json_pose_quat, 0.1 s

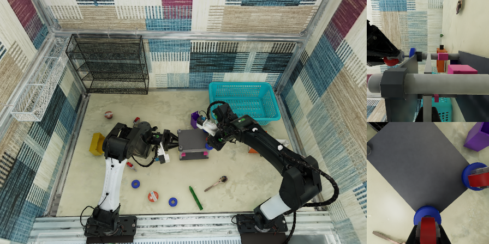R 303 -109 156, 26 32 -91, 77 -64 0, 20. L 342 16 81, -18 -98 0, 1 -1 -100, 6. Camera -168 33 982, 57 -3 -82, -2 -100 1
{"right": {"position": [0.303, -0.109, 0.156], "rotation": [0.089, -0.884, -0.417, -0.191], "gripper": 0.020}, "left": {"position": [0.342, 0.016, 0.081], "rotation": [0.060, -0.068, -0.703, 0.706], "gripper": 0.006}}

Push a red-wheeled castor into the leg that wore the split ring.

{"right": {"position": [0.302, -0.110, 0.144], "rotation": [0.085, -0.887, -0.415, -0.186], "gripper": 0.000}, "left": {"gripper": 0.000}}
